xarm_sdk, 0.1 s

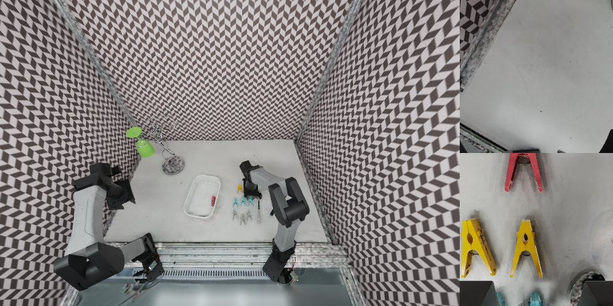R 272 -186 13, 12 -1 -99, 0 -100 1, 24. L 173 388 176, 26 15 -95, 51 -86 0, 48. Camera -113 -88 881, 64 2 -77, 0 -100 -2
right.set_servo_cartesian([271.7, -186.4, 13.3, 179.4, -7.1, 0.0])
right.set_gripper_position(275)
left.set_servo_cartesian([173.3, 387.9, 175.8, -179.9, -17.4, 30.3])
left.set_gripper_position(554)

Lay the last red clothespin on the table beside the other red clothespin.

right.set_servo_cartesian([281.8, -182.4, 51.9, 181.8, -12.8, -0.4])
right.set_gripper_position(285)
left.set_servo_cartesian([173.3, 387.9, 175.8, -179.9, -17.3, 30.3])
